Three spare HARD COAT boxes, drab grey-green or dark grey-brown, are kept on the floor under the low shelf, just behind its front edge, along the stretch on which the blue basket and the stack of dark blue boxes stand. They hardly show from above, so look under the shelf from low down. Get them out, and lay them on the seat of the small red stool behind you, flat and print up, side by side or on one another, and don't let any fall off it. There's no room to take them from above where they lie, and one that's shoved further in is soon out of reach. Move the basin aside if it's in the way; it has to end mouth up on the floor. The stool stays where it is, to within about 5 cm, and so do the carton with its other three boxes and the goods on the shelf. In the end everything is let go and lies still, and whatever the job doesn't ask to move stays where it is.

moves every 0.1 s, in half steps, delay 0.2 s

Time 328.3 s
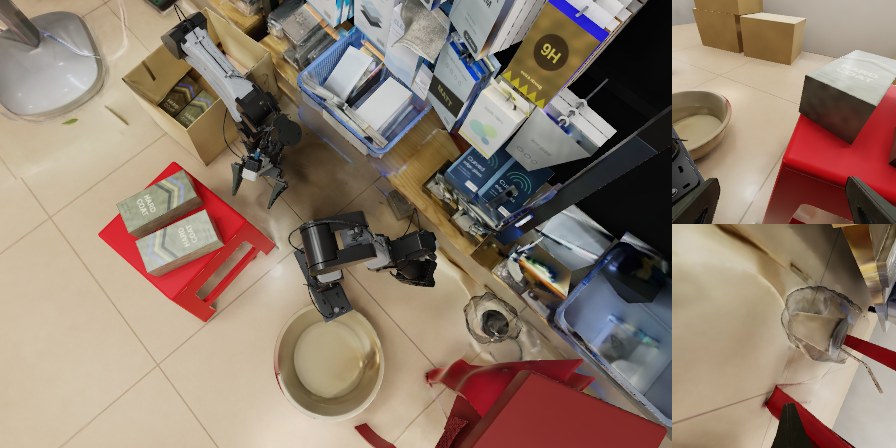C574 R567791291566568467564427478000 L450750336466529410406491533091

R517494502505502498500 L584550493514454507500
R515494501 L587550497514452507500
R515494501 L585550500513452506500
R515494501 L588550504513450506500
R515492501 L589552506514450507500
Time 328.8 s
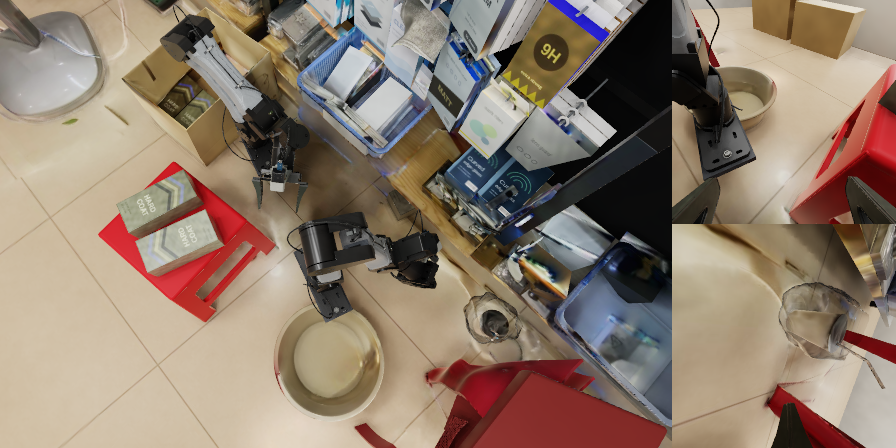C574 R568790290566568467563427475000 L464758333489534407401489508091

R515494501 L589550511514448507500
R513494500 L589550514513446504500
R511496501 L589550518512444504500
R511496501 L590550521512444504500
R511496501 L589552524513442504500
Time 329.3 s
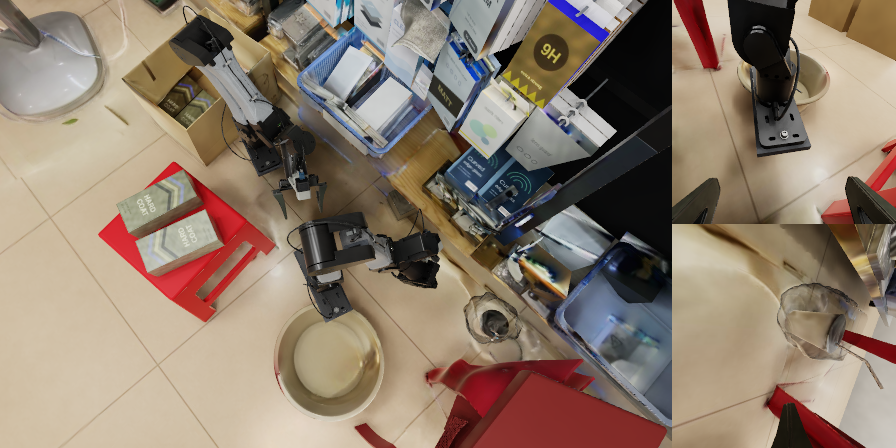C574 R568790290566568467563427474000 L481768333519542411404488474091

R511496501 L588552526513442504500
R511496501 L586550530513442502500
R508498502 L586548530511442501500
R504502502 L582544528510442498500
L582540523508442497500
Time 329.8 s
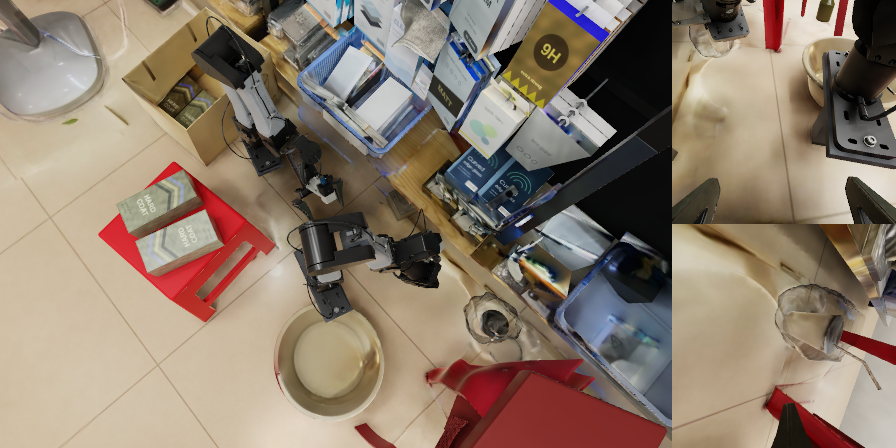C574 R569789290566568467562426474000 L496778337544548424417489445091

L586534521505440494500
L585534522504440491500
L579538526503440490500
L575542529504440488500
L572546531502440487500
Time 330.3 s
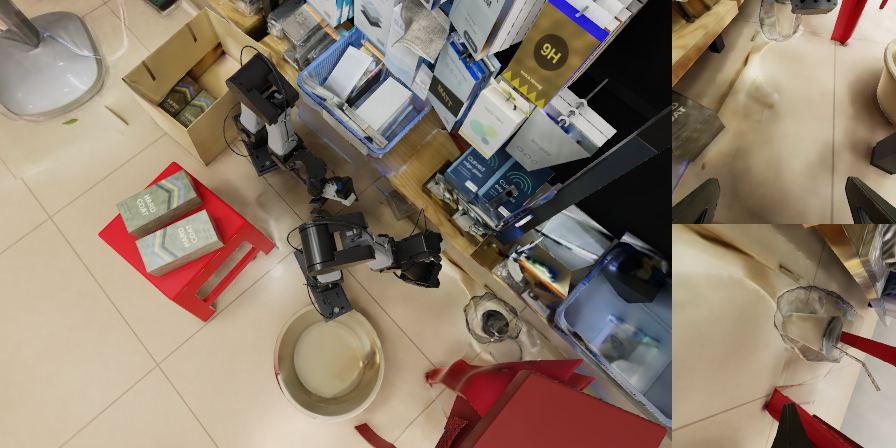C574 R570789290566568468562426474000 L509789342567553448441494419091

R498504499 L567546536503440486500
L560550541501440485500
L554552545500442482500
L546554550499442479500
L541556552499444479500
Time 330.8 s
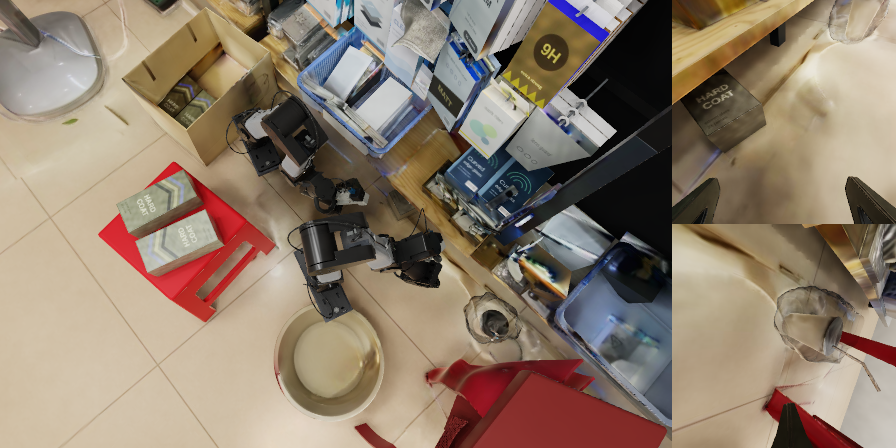C574 R570789291566568468562426473000 L521800347584550477473500404091

L528536538499460484500
L522530536498464486500
L522526531498468486500
L522532531498468486500
L525524526499474488500
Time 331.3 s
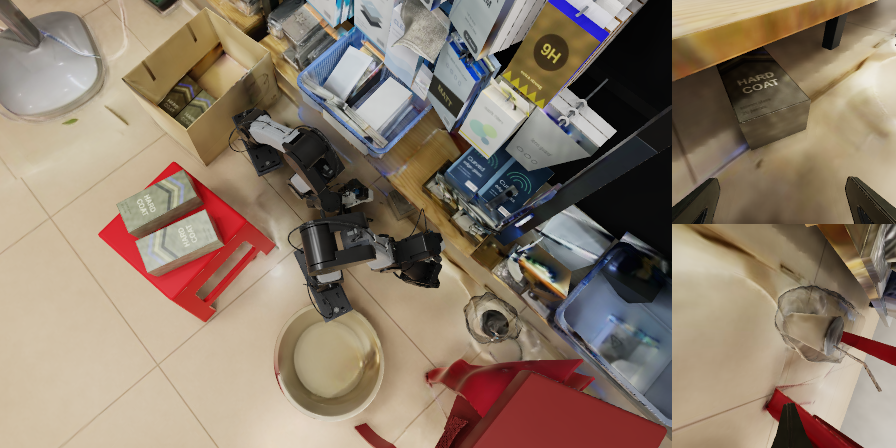C574 R570789290566568468563427473000 L529812356591541504503502400091

L528516521499480488500
L527510513500486491500
L523510516501488494500
L521508515502490496500
L521508511501494498500
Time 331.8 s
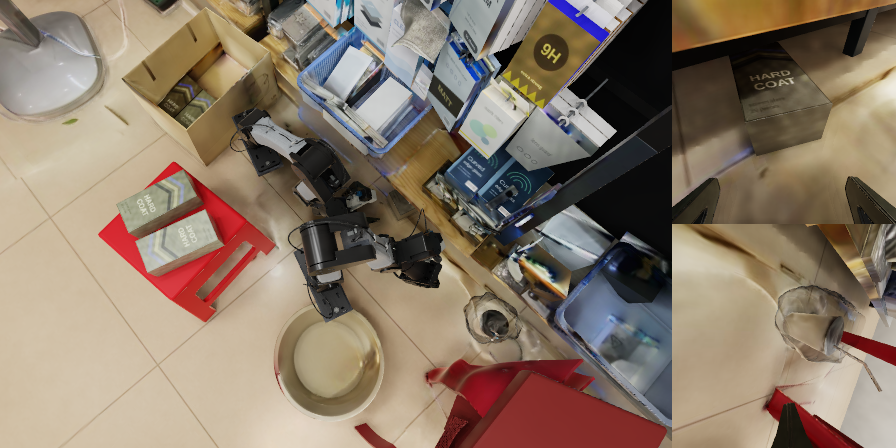C574 R570789290566568468563427473000 L533816357592536514514501401091

L521508511
L522510509
L517512506
L512512504
L505512503
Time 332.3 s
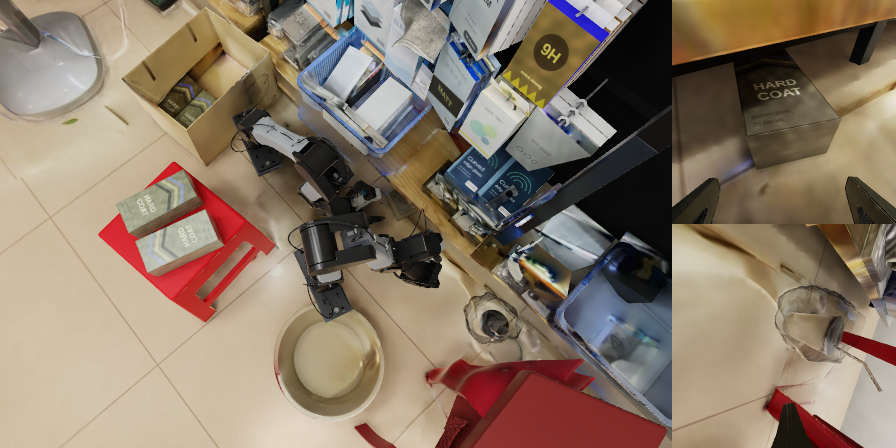C574 R570789290566568468563427473000 L536816358593534516518499402091

L504512504
L504512504
L504512504
L504512504
L504512504
L504510502
L503504499
hold
